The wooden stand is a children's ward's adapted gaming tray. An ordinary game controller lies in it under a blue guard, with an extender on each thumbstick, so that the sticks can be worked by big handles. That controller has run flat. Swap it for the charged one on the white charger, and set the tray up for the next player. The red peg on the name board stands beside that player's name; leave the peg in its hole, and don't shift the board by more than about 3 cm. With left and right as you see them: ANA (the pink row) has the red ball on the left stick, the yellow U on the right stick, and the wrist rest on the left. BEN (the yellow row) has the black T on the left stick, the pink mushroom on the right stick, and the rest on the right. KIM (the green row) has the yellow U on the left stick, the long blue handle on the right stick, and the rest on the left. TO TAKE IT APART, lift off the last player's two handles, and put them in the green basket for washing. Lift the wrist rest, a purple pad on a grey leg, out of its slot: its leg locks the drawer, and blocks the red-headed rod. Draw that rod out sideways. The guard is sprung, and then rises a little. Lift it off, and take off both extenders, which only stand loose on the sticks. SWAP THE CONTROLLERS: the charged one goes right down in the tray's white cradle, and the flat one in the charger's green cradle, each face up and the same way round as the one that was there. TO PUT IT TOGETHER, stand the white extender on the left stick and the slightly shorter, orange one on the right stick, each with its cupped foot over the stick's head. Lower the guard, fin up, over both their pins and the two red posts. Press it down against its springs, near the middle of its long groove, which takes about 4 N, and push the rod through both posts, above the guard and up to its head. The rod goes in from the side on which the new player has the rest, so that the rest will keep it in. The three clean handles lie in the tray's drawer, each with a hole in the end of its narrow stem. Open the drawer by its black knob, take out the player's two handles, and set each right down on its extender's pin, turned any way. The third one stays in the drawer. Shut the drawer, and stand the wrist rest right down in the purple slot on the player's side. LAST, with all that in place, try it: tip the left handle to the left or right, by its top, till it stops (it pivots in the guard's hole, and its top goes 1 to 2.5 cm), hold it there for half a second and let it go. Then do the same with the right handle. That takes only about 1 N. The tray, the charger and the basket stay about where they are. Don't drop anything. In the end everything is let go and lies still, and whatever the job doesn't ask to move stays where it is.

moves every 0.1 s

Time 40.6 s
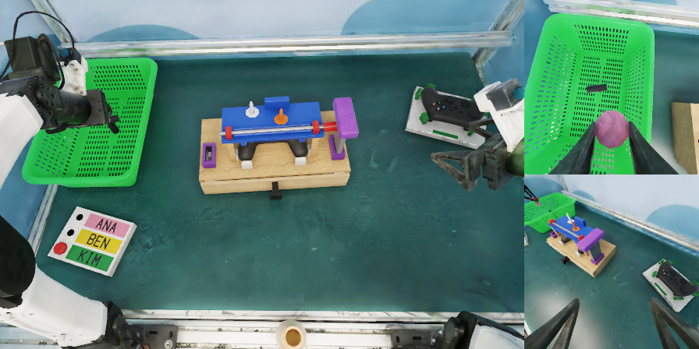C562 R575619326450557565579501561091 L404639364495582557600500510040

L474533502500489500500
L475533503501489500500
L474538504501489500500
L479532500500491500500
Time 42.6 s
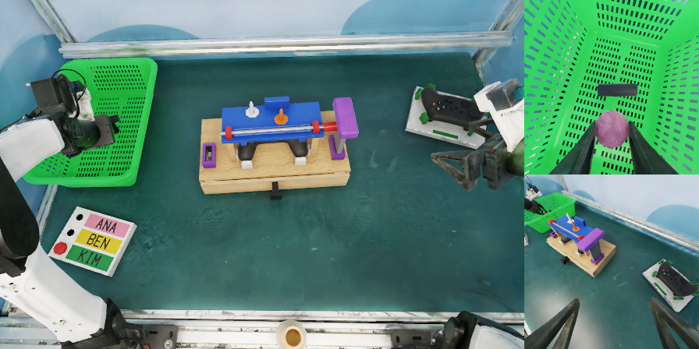C562 R575619326450557565579501561091 L395661367488581557598500522040

L497512493
L497512493
L497512493
L497512493
L497510494
L498505497
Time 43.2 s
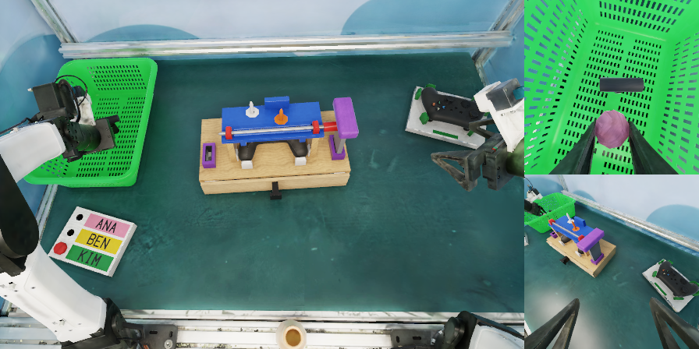C562 R575619326450557565579501561091 L394664365487582555597500523040

hold
hold
hold
hold
hold
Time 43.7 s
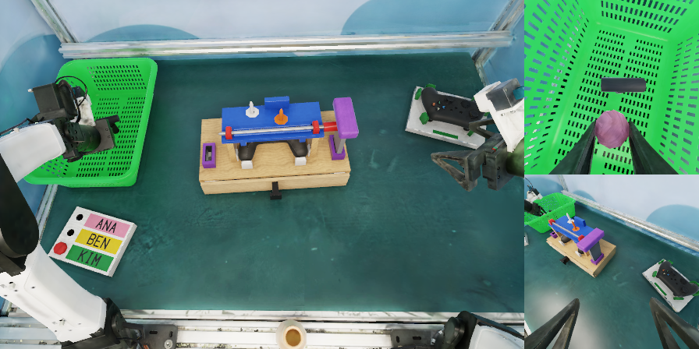C562 R575619326450557565579501561091 L394664365487582556597500524040

L500500500500500500523
L501500500500500500523
L501500500500500500514
hold
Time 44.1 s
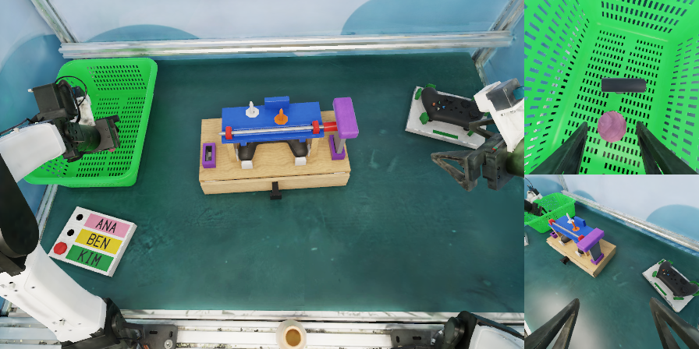C562 R575619326450557565579501561091 L394664365487582556597500524062

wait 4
L501490498
L501480496
L502466493
L503451493
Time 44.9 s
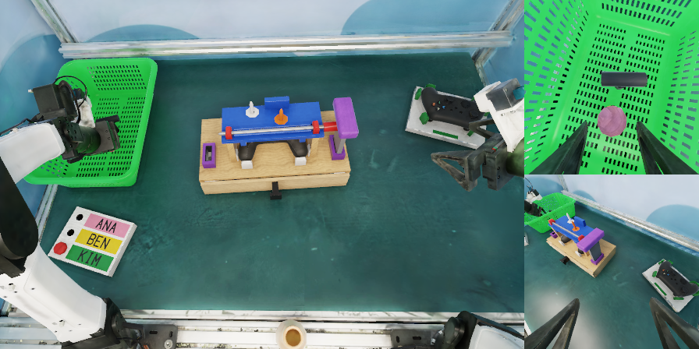C562 R575619326450557565579501561091 L394663363487584553597500524062

L516433495505501501495
L528424496507502502495
L545429493508503502500
L555437492508503501500
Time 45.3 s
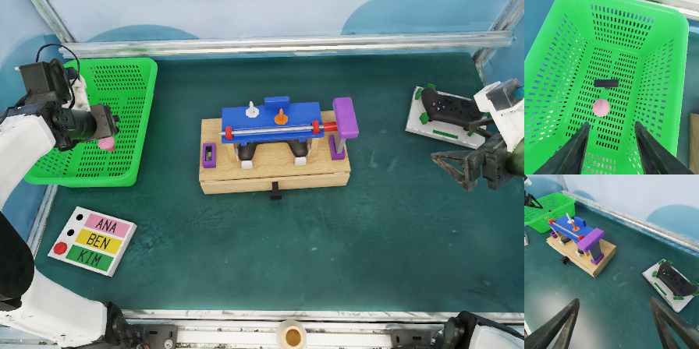C562 R575619326450557565579501561091 L404644362487579560598500521058

L556444490508502501500
L553447488509501501500
L551447488509500501500
L551446488509499501500
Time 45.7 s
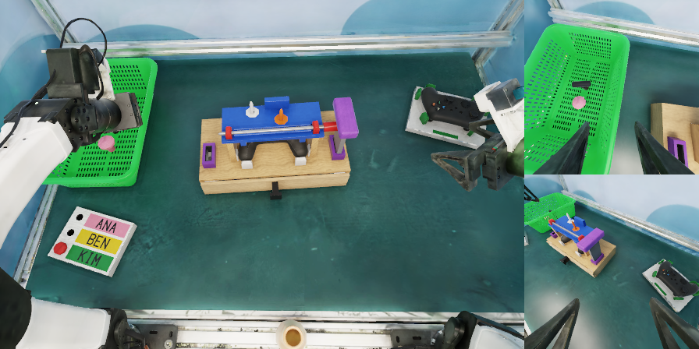C562 R575619326450557565579501561091 L423631359490574567599499515058

L545452489509498501500
L538457491509498501500
L532461490509497501500
L519468493507497501500
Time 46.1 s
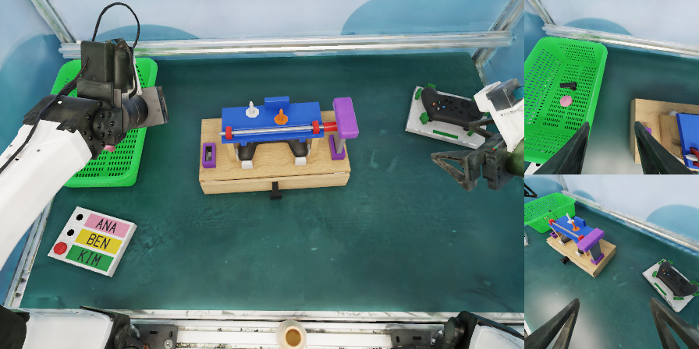C562 R575619326450557565579501561091 L439623357492570571599500512058

L523471494507497501500
L527473493508497501500
L535473492509498501500
L527475494508499501500
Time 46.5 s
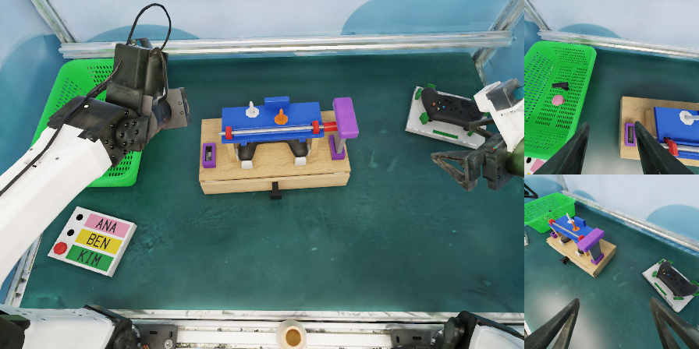C562 R575619326450557565579501561091 L450621354492567574599501510058

L524476495509497500500
L526477497510497500500
L535478496511498500500
L529480499509498500500
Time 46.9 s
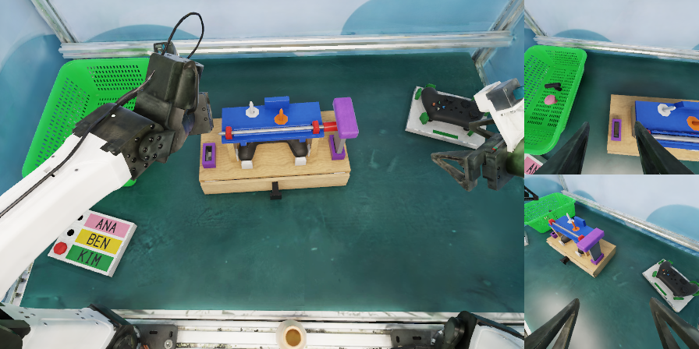C562 R575619326450557565579501561091 L461619351493563577600501509058

L527482501509497500500
L529483502509497500500
L536483500510498500500
L530482500509498499500
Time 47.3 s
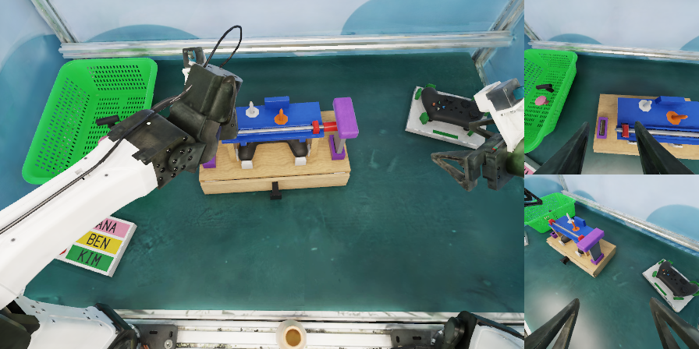C562 R575619326450557565579501561091 L472620349493559580600502507058

L529482501509497499500
L531481501510497499500
L537482500511498499500
L530484499509498499500
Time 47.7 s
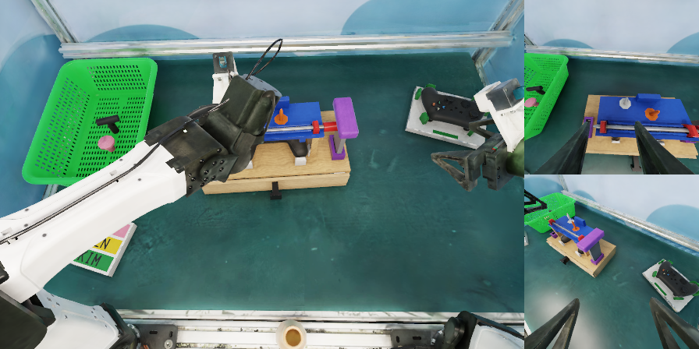C562 R575619326450557565579501561091 L483619347494555584600502505058

L529484500508498499500
L531483501509497499500
L537484500510498499500
L530487498508498500500
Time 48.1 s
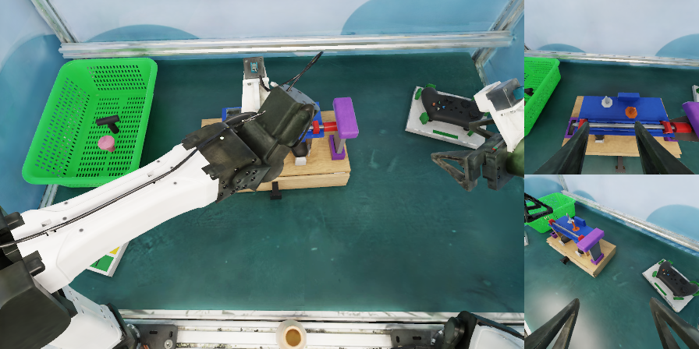C562 R575619326450557565579501561091 L495619346495550586600502504058

L529488498508498500500
L531486499508498499500
L537486498509498499500
L530488498508498500500
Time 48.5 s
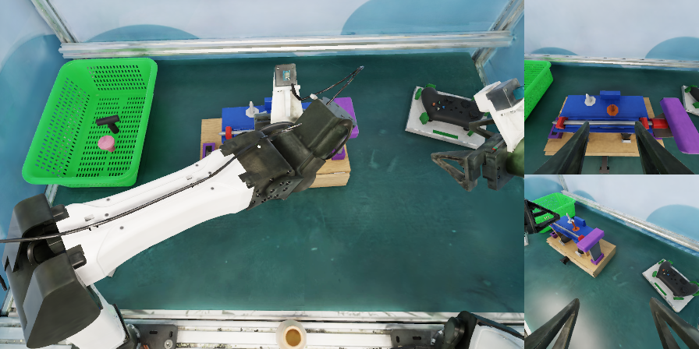C562 R575619326450557565579501561091 L506619344497546589600502503058

L530490497508498500500
L530489498508498500500
L537489498509498500500
L529490497507498500500
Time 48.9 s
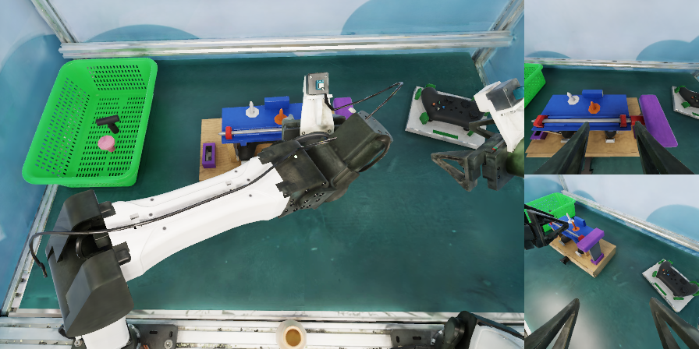C562 R575619326450557565579501561091 L518620342498541591600502502058

L528491496507499500500
L525490497507498501500
L527489498507498500500
L525490498506498501500
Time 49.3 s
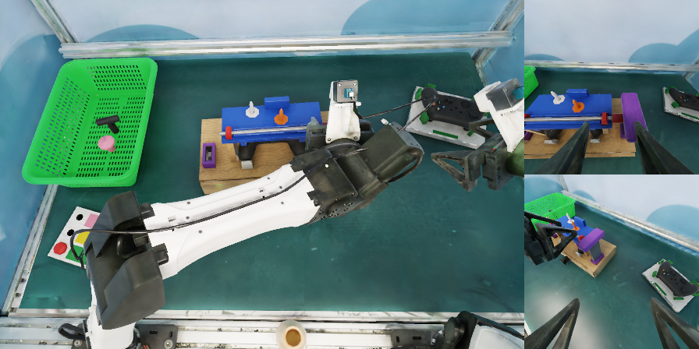C562 R575619326450557565579501561091 L527621341499536593600502501058

L519492497505498501500
L513491498505498501500
L508492498504498502500
L508492498504498502500
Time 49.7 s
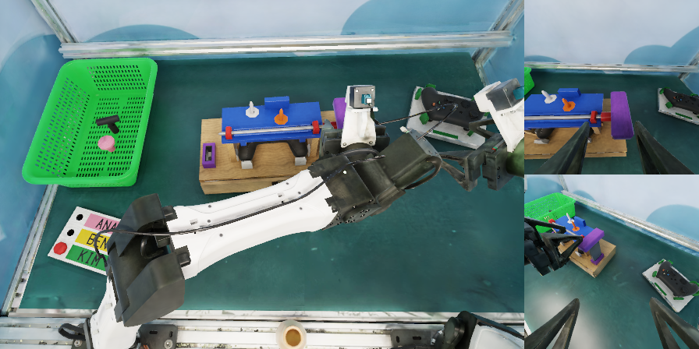C562 R575619326450557565579501561091 L532621340499534594600502500058

L509491499504498501500
L509492498503499501500
L508492498503499502500
L508492498503499502500
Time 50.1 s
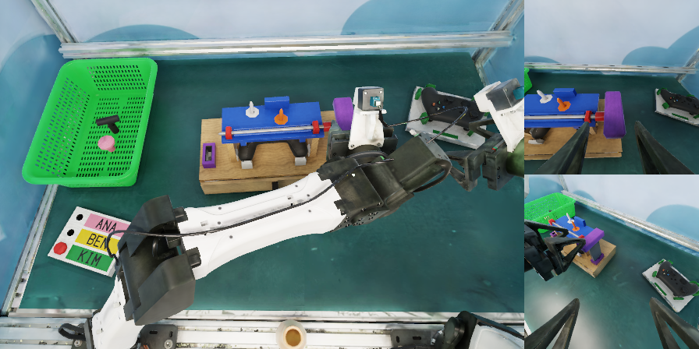C562 R575619326450557565579501561091 L535621339499532595600501500058

L505492499503499502500
L502493499502499502500
L500493499502499502500
L500493500502498502500
L500493500502498502500
